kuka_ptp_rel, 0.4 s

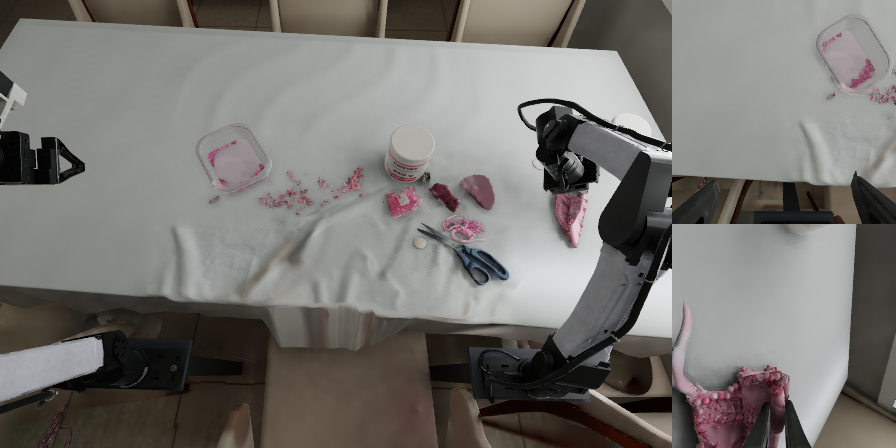R joints -8 130 97 -56 50 6, 410 -585 51, -8 -76 -65, -21 -62 75, 9. L joints 14 77 98 -85 8 10, 274 445 299, 46 -1 -89, 2 -100 3, 92. Camera -3 -6 712, 42 1 -91, 3 -100 0

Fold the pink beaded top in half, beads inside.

R: PTP_REL {A1 2.56, A2 3.15, A3 4.50, A4 -4.26, A5 0.04, A6 3.91}
R: GRIP(5.9)
